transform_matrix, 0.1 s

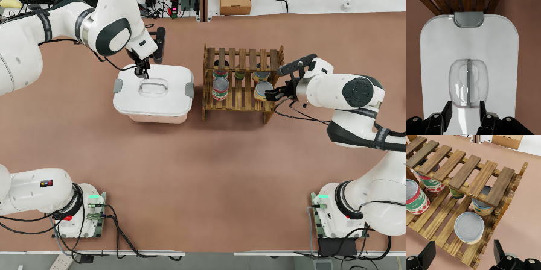R 374 -254 285, 51 25 -82, 45 -90 0, 82. L 454 228 279, 0 0 -100, -100 6 0, 42. Camera -78 6 1063, 33 1 -94, 0 -100 -1
right matrix: 0.734 0.445 0.513 0.374 0.367 -0.896 0.252 -0.254 0.572 0.003 -0.820 0.285; gripper: 0.082
left matrix: -0.062 -0.998 -0.004 0.454 -0.998 0.062 0.001 0.228 -0.001 0.004 -1.000 0.279; gripper: 0.042

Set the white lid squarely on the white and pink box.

done
